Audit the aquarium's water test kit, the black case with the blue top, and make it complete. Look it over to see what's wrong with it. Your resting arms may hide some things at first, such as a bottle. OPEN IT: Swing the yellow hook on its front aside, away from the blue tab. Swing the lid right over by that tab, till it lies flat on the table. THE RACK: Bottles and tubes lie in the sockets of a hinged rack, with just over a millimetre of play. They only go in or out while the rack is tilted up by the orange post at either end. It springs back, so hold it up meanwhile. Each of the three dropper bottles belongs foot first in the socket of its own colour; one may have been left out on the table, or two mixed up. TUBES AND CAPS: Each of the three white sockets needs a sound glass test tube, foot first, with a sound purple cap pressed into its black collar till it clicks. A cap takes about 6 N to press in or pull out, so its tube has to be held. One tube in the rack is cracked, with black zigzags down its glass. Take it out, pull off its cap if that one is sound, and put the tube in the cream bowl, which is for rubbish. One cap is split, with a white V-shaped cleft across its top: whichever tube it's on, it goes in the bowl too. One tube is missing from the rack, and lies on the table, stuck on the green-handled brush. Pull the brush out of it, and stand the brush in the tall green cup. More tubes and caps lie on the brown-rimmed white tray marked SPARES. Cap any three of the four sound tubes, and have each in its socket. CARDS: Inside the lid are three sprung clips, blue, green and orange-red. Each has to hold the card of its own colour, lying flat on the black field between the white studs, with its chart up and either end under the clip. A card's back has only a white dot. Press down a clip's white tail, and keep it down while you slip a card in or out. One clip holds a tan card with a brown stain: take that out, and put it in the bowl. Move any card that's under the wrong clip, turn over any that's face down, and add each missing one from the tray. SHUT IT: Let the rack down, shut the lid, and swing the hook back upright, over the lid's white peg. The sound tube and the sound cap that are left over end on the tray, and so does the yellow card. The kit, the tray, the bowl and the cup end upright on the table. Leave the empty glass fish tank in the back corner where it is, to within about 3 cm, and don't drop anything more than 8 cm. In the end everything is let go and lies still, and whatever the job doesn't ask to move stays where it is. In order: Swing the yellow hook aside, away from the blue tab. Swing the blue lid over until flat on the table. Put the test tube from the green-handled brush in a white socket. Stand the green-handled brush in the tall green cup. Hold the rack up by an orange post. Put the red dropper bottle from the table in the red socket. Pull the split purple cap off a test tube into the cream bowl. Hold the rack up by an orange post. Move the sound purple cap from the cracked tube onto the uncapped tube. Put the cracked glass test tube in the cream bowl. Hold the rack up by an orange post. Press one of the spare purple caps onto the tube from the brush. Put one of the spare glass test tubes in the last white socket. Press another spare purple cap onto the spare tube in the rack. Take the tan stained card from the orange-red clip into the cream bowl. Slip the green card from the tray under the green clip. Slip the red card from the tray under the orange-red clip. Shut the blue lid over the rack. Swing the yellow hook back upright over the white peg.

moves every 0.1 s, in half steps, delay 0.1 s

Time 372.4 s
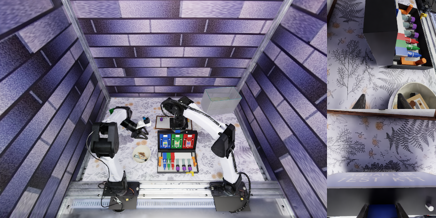C550 R524679358501600503600499500032 L477691355574564479498471404039

R501486462502502501500
R501478445
R500474421505502498500
R498474402505502498500
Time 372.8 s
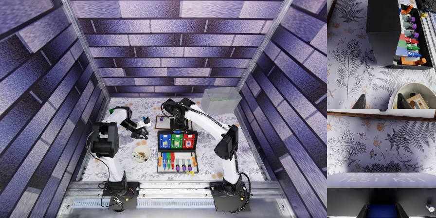C550 R524678356500600508600500500032 L477691355574564479498471404039

R499480387507502499500
R498488385510502498500
R498500389512502499500
R498510398514504498500
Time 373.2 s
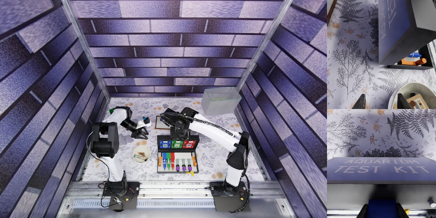C550 R524675342500599515600500501032 L477691355574564479498471404039

R496520406516504499500
R497528413516506499500
R495534421518506500500
R496538428518508500500
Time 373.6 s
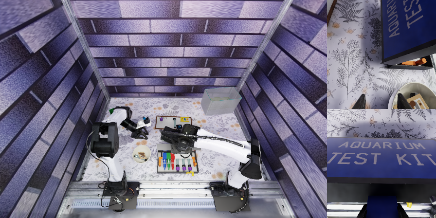C550 R524679324500597523600499503032 L477691355574564479498471404039

R497542440520508501500
R498540452521510504500
R498540461522510505500
R497540467522510505500
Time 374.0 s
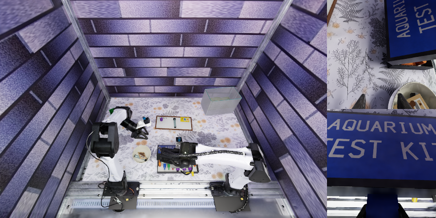C550 R524688313501595531600497504032 L477691355574564479498471404039

R496540473522510505500
R494540477521510506500
R494540481520510506500
R494544481518508505500
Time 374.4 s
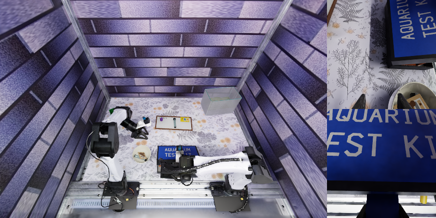C550 R523695307500592539600499503032 L477691355574564479498471404039

R495546484519508503500
R497548485517506502500
R497548489518506500500
R495544493517506502500
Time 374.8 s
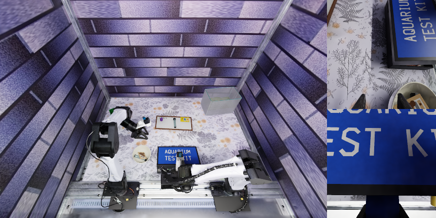C550 R523702304500590544600500501032 L477691355574564479498471404039

R496530498513504500500
R497526501513504500500
R496522503513502500500
R496524503513502500500
